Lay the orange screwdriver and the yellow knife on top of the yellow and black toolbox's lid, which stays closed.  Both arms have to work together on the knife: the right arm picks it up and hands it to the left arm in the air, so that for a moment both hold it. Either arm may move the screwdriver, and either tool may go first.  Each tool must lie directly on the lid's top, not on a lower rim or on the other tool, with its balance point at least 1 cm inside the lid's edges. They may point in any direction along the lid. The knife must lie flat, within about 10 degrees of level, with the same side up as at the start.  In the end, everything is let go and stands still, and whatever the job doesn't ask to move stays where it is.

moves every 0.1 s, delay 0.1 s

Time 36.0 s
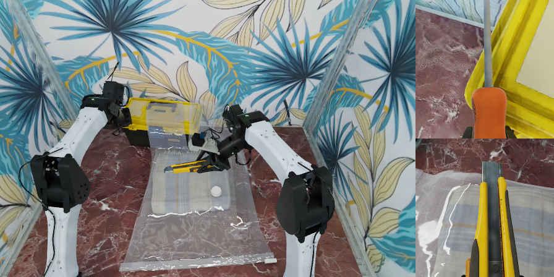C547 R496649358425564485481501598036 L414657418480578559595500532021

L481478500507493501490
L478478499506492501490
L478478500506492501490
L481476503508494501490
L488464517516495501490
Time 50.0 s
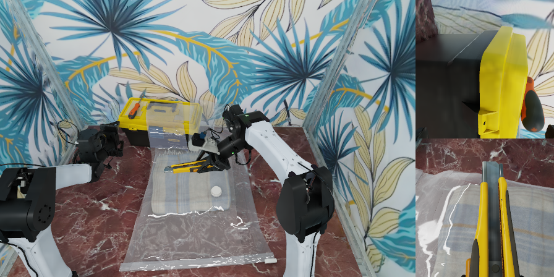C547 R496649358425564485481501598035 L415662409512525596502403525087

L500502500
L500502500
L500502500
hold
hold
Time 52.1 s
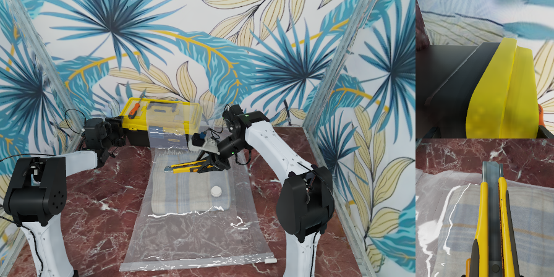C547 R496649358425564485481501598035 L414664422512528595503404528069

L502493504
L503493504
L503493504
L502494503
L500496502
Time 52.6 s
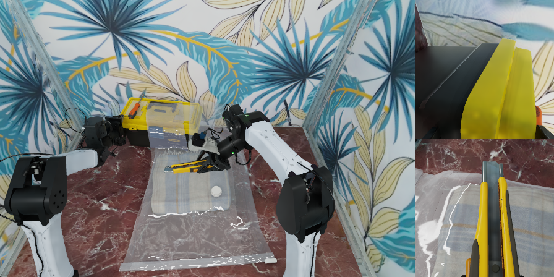C547 R496649358425564485481501598035 L414663423512529595503404528069

L500496502
L500496501
L501496501
L500496501
L500496501
L500496501
L500496501
L500496501
L500496501
L500497501
L500498501
L500498501
L500498501
L500498500
L500498500
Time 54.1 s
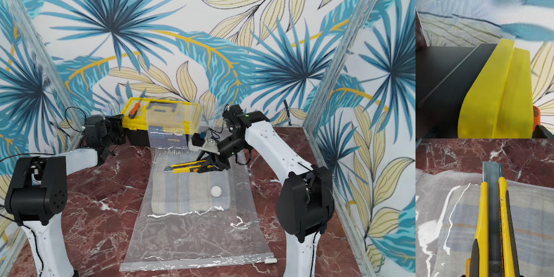C547 R496649358425564485481501598035 L414663423512528595503404528069

hold
hold
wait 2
L500499501500500499491
L500498502500500499491
L500498501500500500488
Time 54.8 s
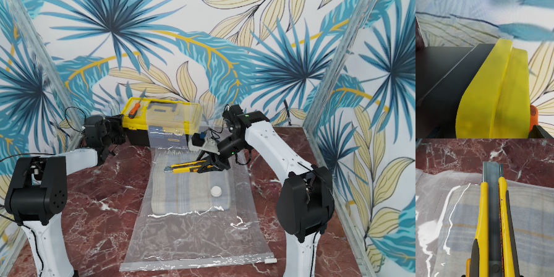C547 R496649358425564485481501598035 L414662424512528595503404528063

L500499501499500500492
hold
L500502500
L500503500
L500504499
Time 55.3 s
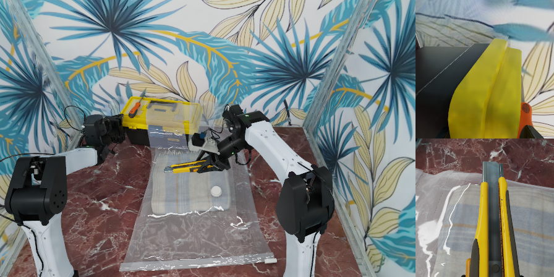C547 R496649358425564485481501598035 L414661424512526596503404526054

L500505499498500500494
L500505499498500500494
L500504499
L500503499
L500502499
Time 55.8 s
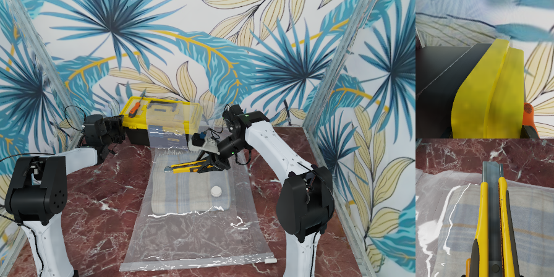C547 R496649358425564485481501598035 L414661424512527595502404527048

L500503499
L500502499499500500493
L500503499499500500493
L500502499500500500494
L500502499500500500494
L500502499500500500494
L500502499500500500504
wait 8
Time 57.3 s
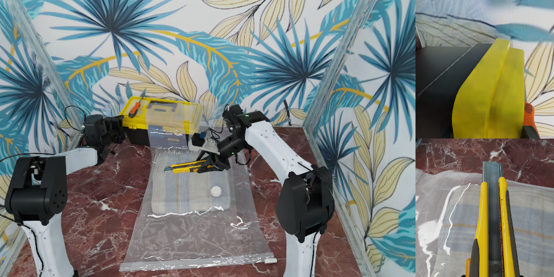C547 R496649358425564485481501598035 L414661424512527595503404527047

hold
L500501500499500500490
hold
hold
hold
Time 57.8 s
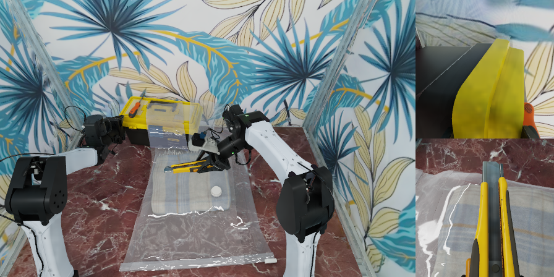C547 R496649358425564485481501598035 L414661424512527596503404527047

hold
L497501498499498500490
L493502496499496500490
L490502495499495500490
L487502493499493500490
L485502492499492500490
L483502491498490500490
L481502490498489500490
L478502490497488500490
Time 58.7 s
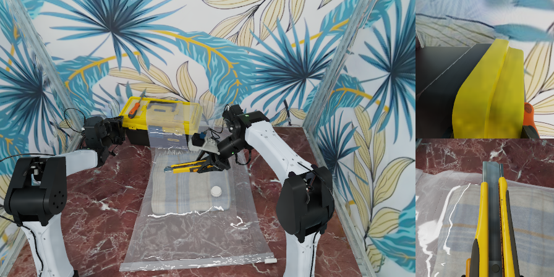C547 R496649358425564485481501598035 L414661423511525596502403525047

L475502490497487500490
L472502490497486500490
L473502491497487500490
L472502491497486500490
L470502491497486500490
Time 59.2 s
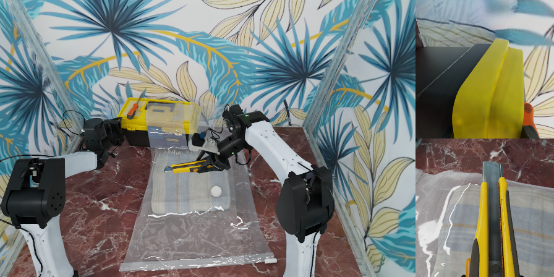C547 R496649358425564485481501598035 L413661421507525596501403525047

L470502491497486500490
L468502491497485500490
L467502490497485500490
L466502490497485500490
L468502492497485500490
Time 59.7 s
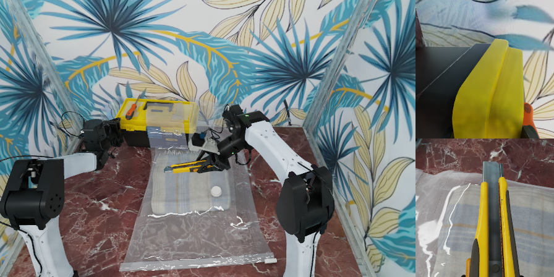C547 R496649358425564485481501598035 L412661420504526597500403526047

L469502493497486500490
L470502493497487500490
L470502493497487500490
L470502493497487500490
L470502493497487500490
L471502494498487500490
L474502496498489500490
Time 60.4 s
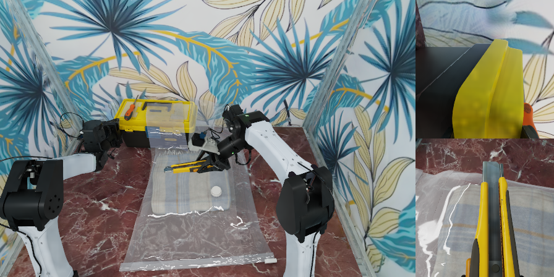C547 R496649358425564485481501598035 L410661419501526597500403526047

L478502497498490500490
L484502498498493499490
L492502499498496499490
L499503500
L504503501
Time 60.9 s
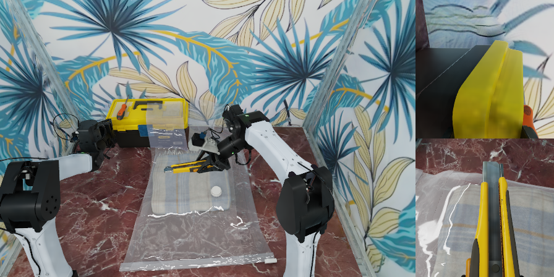C547 R496649358425564485481501598035 L403661418491527596497404527047

L506502501
L506502501
L506502501
L506501501
L505501501
L505501501
L505501501
L505501501
L504501499501501500490
L503501496502500500490
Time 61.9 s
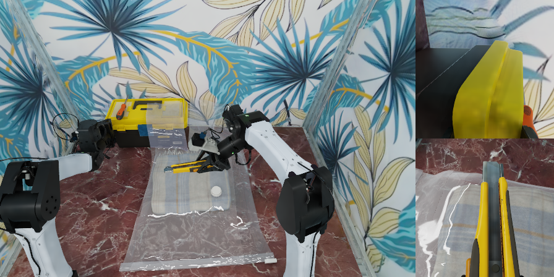C547 R496649358425564485481501598035 L402661418491527596497404527047

L502501493502499500490
L501502490502498500490
L500502488502497500490
L499501488503497500490
L500501491
L502501494
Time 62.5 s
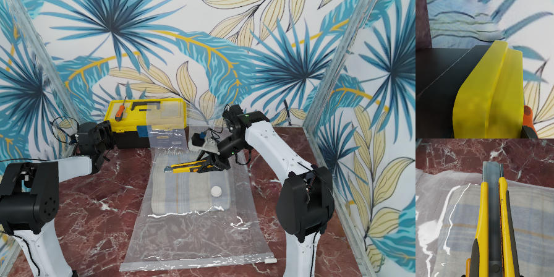C547 R496649358425564485481501598035 L401661415488526596496403526047

L503501496
L503501496
L503501496
L503501496
L503500497
L503501498
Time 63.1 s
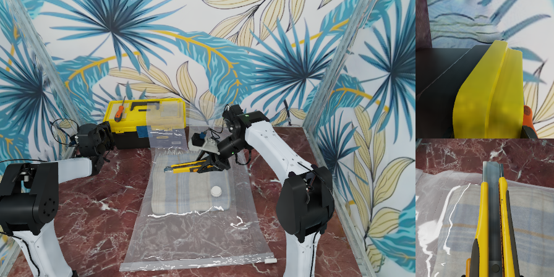C547 R496649358425564485481501598035 L401661415487525596496403525047

L503501498
L503501498
L503500499
L503500500
L502501500
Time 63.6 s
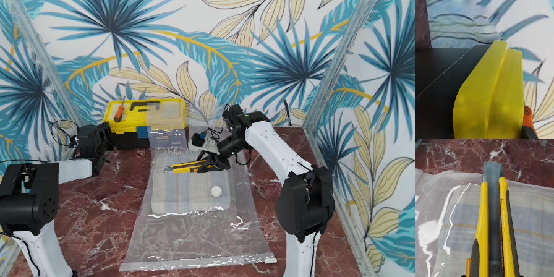C547 R496649358425564485481501598035 L401661414486524596496403523047

L503500500
L503500498
L503500496
L503500494
L503500494
L503500496499503500490
L504500498499503500490
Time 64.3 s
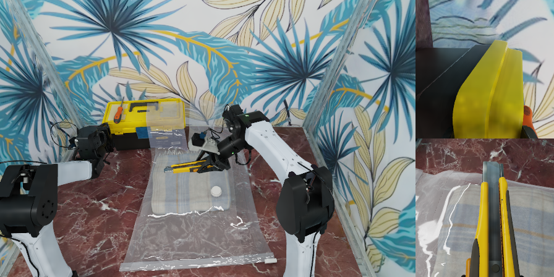C547 R496649358425564485481501598035 L401661412485523596496403523047

L504500499499504500490
L504500500499504500490
L504501500499504500514
L504500500499504500506
L504500500499504501500
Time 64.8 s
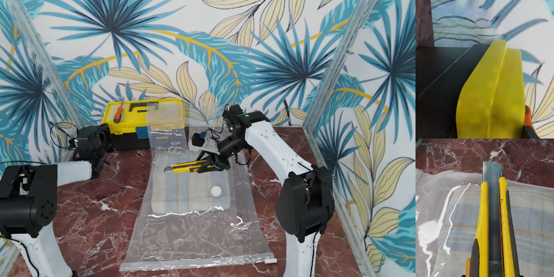C547 R496649358425564485481501598035 L401662412485524596494403524053

L504496501501504502500
L503498502500503503500
L503498502501502503500
L503498502501502503500
L503498502501502502513
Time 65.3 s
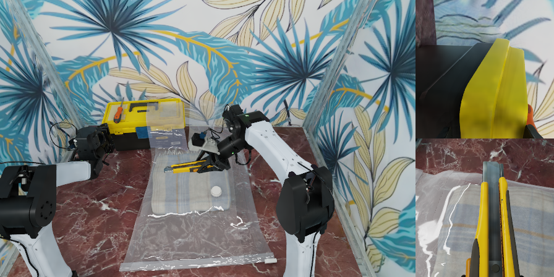C547 R496649358425564485481501598035 L401662411486525596494403524053

L503498502501502501513
L502496502502501501508
L501492503503500501500
L500492503503499500500
L500492503503499500500
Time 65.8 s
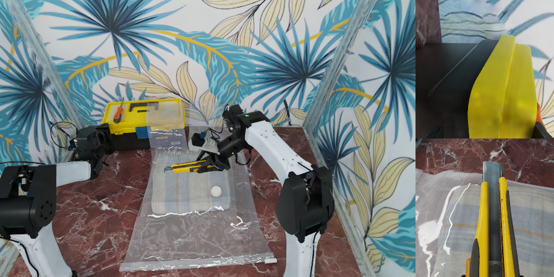C547 R496649358425564485481501598035 L402663411488527595496404527065

L500493502503499500500
L499493502503499500500
L499493502503500500500
L499495502
L500496502
L501498501
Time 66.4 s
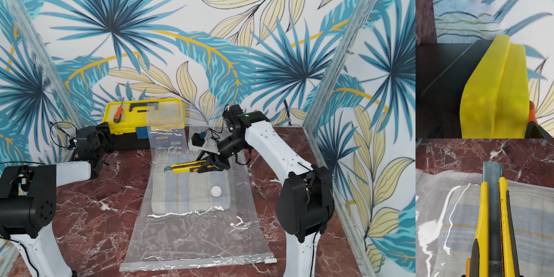C547 R496649358425564485481501598035 L402662411488525596496403525065

hold
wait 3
L501495490
L501490478
L503488467
L504482461
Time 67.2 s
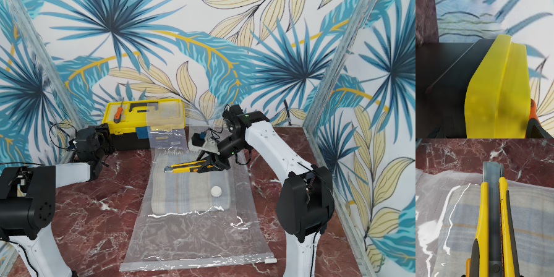C547 R496649358425564485481501598035 L402662409488526596496403525065

L506479462500503503500
L506483463498506506500
L509487466495511511500
L511492468493516515500
L512496472491519518500
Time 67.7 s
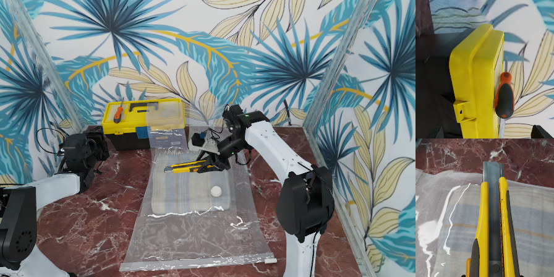C547 R496649358425564485481501598035 L404653396492523597503403523065

L510499474491520520500
L511502475491521521500
L513502475491522521500
L513500476492523521500
L513497476493523521500
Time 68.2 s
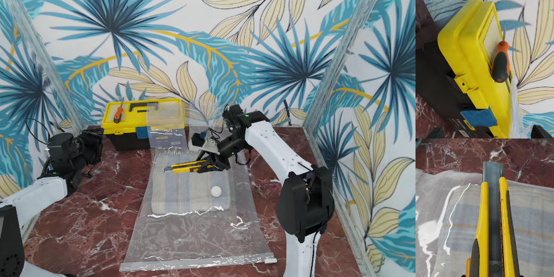C547 R496649358425564485481501598035 L407649389508530595531409526065

L514492478495524520500
L515490478497524520500
L516490478498525520500
L517492477499525519500
L518492476500525519500
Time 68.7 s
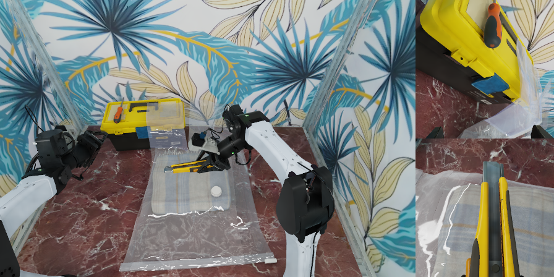C547 R496649358425564485481501598035 L411646383525537589558420517065

L520492476500525518500
L521491475501525518500
L522491476502526517500
L523492475503526517500
L524493474503526516500
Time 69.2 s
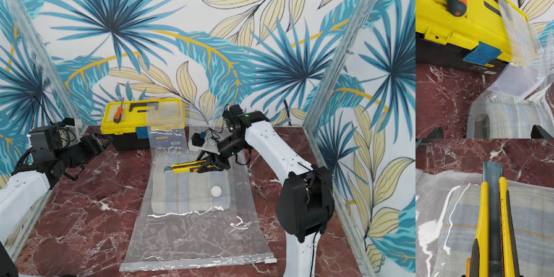C547 R496649358425564485481501598035 L417643378541543580576435497065

L526494474504526516500
L528493473504527515500
L530493473505527514500
L533494473505528513500
L535496473505528513500
